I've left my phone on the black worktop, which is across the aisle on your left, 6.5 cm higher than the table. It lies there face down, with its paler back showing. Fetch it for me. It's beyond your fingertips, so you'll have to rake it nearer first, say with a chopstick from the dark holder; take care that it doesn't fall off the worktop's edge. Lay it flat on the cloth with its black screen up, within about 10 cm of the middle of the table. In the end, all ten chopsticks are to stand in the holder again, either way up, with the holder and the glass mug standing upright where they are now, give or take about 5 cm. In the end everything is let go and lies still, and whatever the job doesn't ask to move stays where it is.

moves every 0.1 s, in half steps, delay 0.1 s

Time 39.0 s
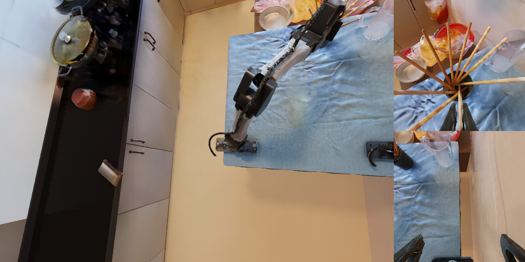C568 R644654332504588548599501490094 L573682387548557567581500442010

L497504496498500502511
L495502495498500502511
L489492484498500502513
L484482474498500502507
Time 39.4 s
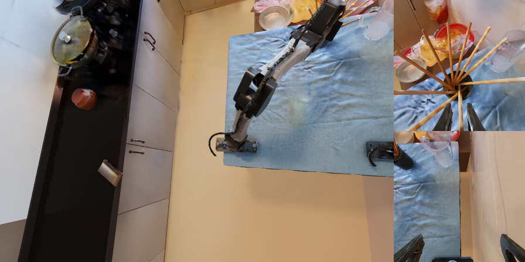C568 R644654332504588548599501490094 L573682387548557567581500442024

L472464454498500502507
L459444438
L436422430502496498500
L419412430506494497500
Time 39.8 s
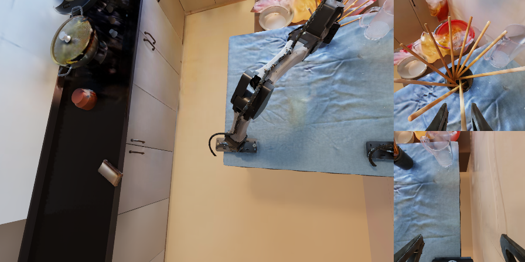C568 R644654332504588548599501490094 L569680383547559566582500442030

L391426443508488497508
L371448459508482497508
L345470481508474497512
L329478498512470496508
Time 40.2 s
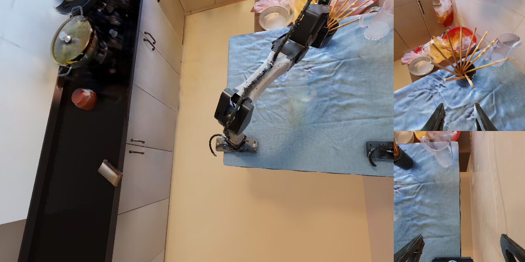C568 R644654332504588548599501490094 L551668375544554571585499448042

L326476505515466495511
L331472506519466495508
L335470505521466494512
L335474505522466496508
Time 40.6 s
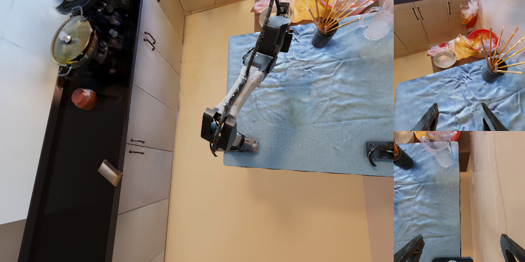C568 R644654332504588548599501490094 L521666377529549582594499467057

L334482503520466497511
L340486502520466499508
L344488500520466499512
L346490499520466501508
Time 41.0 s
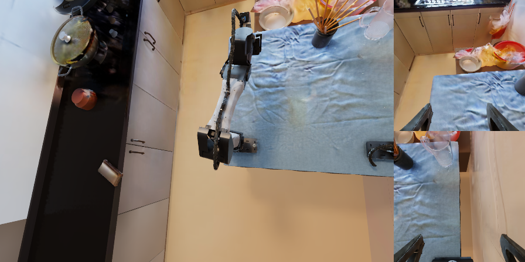C568 R644654332504588548599501490094 L492664379508542590600499491072

L347490495520464501512
L346490491520464501508
L351490480520464501510
L350490474520464501506
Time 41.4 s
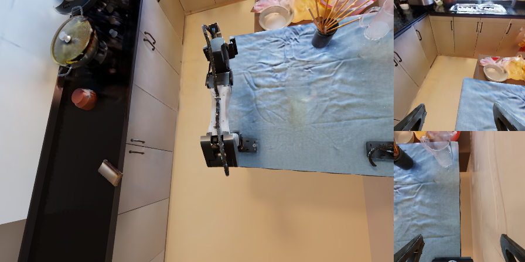C568 R644654332504588548599501490094 L463665379485536592599498517086

L354488461522462498507
L357488455522462496500
L363490442523462494500
L365490433525460492500
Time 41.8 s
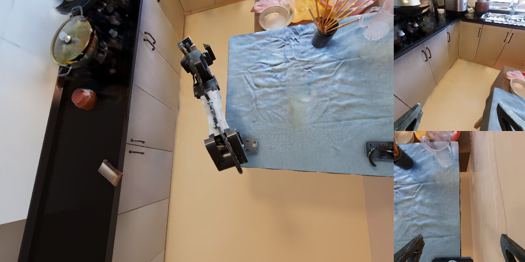C568 R644654332504588548599501490094 L438666374465531588592495539092

L371492422529460489500
L376492415531460489500
L385496406532460487500
L390496401534458486500
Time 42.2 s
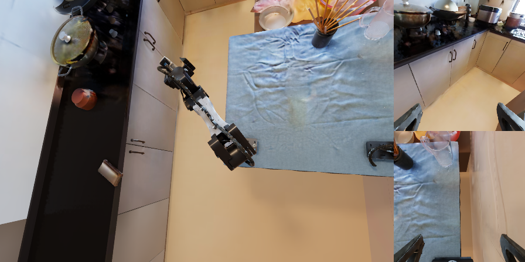C568 R644654332504588548599501490094 L413667361443525578578485561092

L399502393536458486500
L404506388538458488500
L413518381542460487500
L419524378542460487500
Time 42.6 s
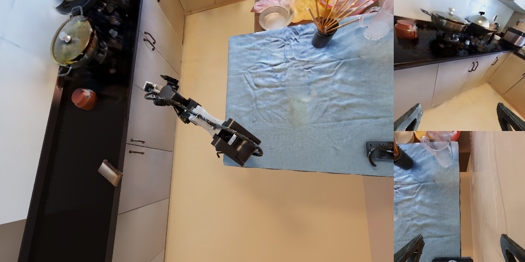C568 R644654332504588548599501490094 L391669338422518561553466578092

L424530375546460486500
L429528376549462490500
L432530373551462491500
L434530373552462495500
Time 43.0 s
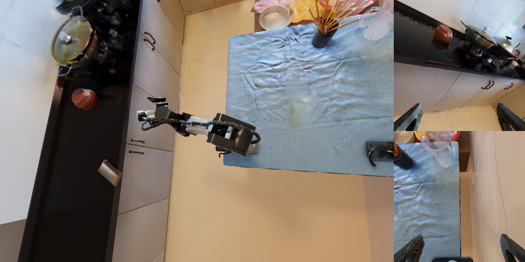C568 R644654332504588548599501490094 L376677315410515541527446580092

L437530375554464497500
L437530375555466501500
L437532375558468505500
L437530377558470509500
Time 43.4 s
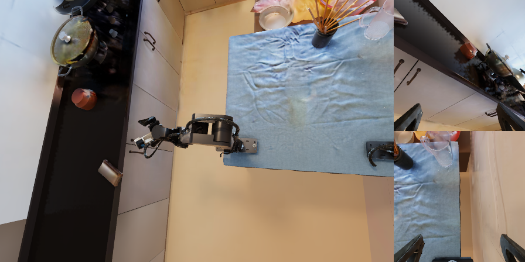C568 R644654332504588548599501490094 L363687291403514520504426567092

L433520379561472512500
L427506380560474518500
L425504381560476522500
L428514382560478520500
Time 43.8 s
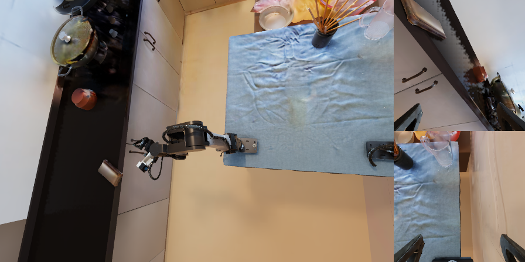C568 R644654332504588548599501490094 L350697268401510504493410542092

L431526388560480518500
L431530392558482517500
L430526410551488516500
L429526427543492513500
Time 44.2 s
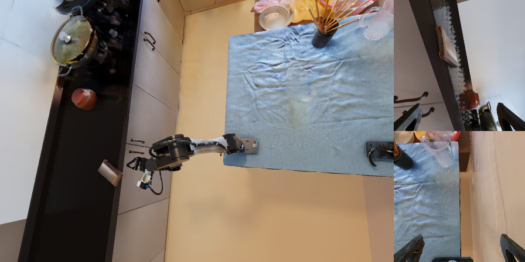C568 R644654332504588548599501490094 L339704249400504493494402517092

L430520455532496511500
L431520475521500507500
L440522492514502500500
L449524498508502497500
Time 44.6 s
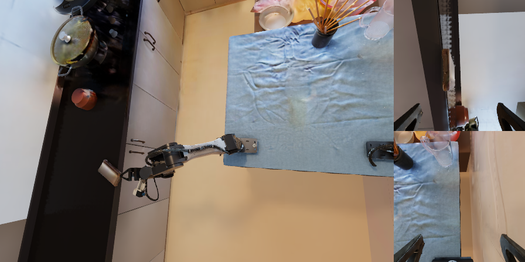C568 R644654332504588548599501490094 L327706240401498489502400502092

L466526506505502493500
L477526506503502493500
L489526510503502491500
L494522511503502493500
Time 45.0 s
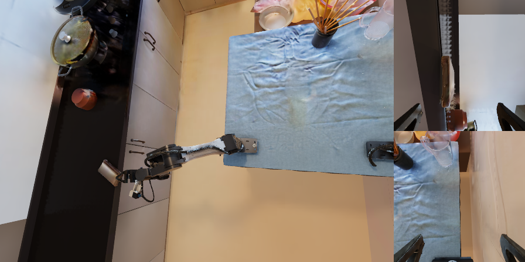C568 R644654332504588548599501490094 L321707238401498489502400500092

L498520511501500494500
L498516512
L498516512
L498516512
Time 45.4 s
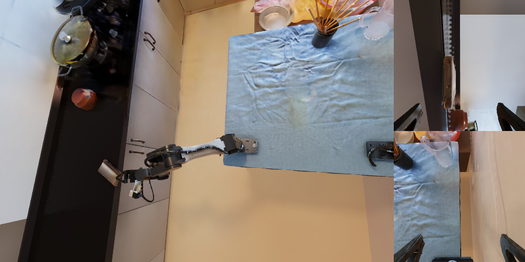C568 R644654332504588548599501490094 L321707238401498489502400500092

L500516512
L500514510
L500514510
L499512508
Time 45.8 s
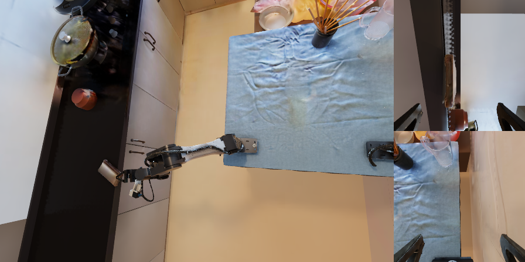C568 R644654332504588548599501490094 L320708238401499489501400499092

L501512506
L501512506
L501512506
L501512506
L501512506
L501510506
L501508506
L501506504
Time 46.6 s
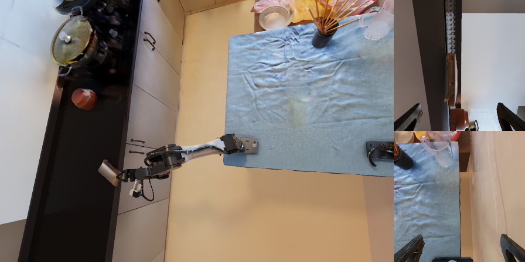C568 R644654332504588548599501490094 L320709239401500490501400499092

L502506500
L502506500
L502504500
L502504500
L502504500
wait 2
L498504500
L496504499
L486504500500500500489
L476502500500500500489
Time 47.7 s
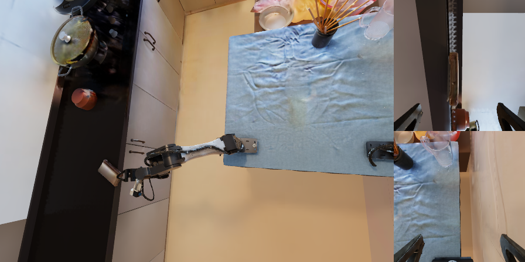C568 R644654332504588548599501490094 L320710239401501489499400499088

L465498500500500500480
L459498499500502500486
L461500496500500500484
L465504498500500500490
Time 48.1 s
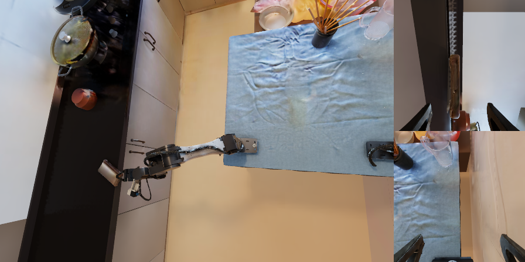C568 R644654332504588548599501490094 L314710239401500490500400499064

L475506498500500498491
L482504501
L490498500500500500460
L494494499500500500460
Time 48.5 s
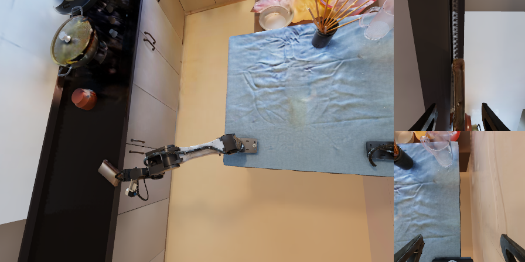C568 R644654332504588548599501490094 L311712239401501490499400499046

L496494499500500502464
L496494499498500502484
L496494499500500502487
L496494499500500502487
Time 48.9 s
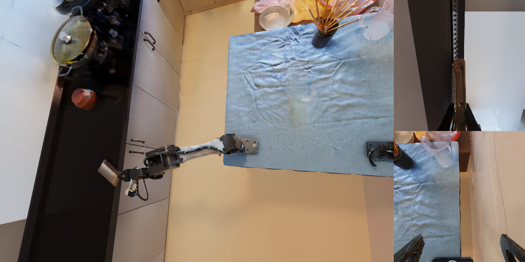C568 R644654332504588548599501490094 L311712239401501490499400499014

L496494499500500502487
L496486499
L498478498
L498456498499500504490
L500434498
L500406498499500508490
L502376500500500510490
L504360499498500512490
L504344499497500519490
L504344499496500523490
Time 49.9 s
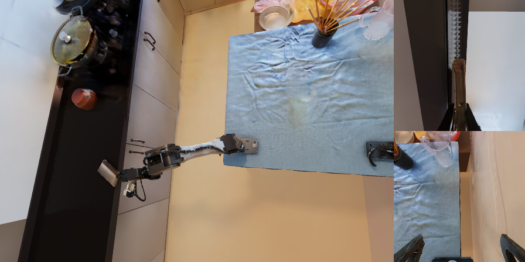C568 R644654332504588548599501490094 L311708239401507490493400497014

L504352499494500525490
L506370499494500525490
L506382499494500525490
L504386499494500525490
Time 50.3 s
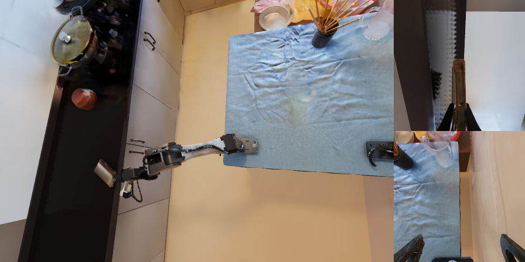C568 R644654332504588548599501490094 L311703239401508490492400497014

L504384499494500527490
L504382499494500527490
L504380499495500529490
L504380499495500529490
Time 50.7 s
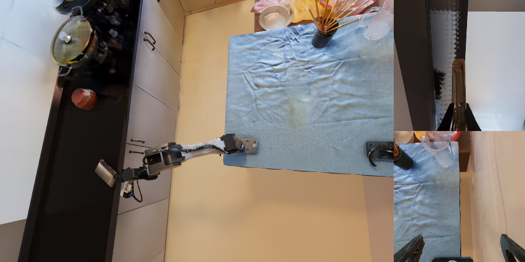C568 R644654332504588548599501490094 L311704239401509490492400497014

L504378499495500529490
L504378499495500529490
L504378499495500529490
L504378499495500529490
L504378499495500529490
L504384499494500527490
L504400499494500525490
L504430499495500519490
